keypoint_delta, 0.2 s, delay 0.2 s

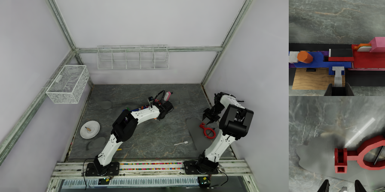R 468 798 411, -21 97 -15, 60 0 -80, 35. L 60 782 505, -29 69 66, 91 -2 42, 17. Camera 871, 1 77 64, 100 -1 0

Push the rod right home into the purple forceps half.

R500500500503500496497500504 L500508497489501493515500506
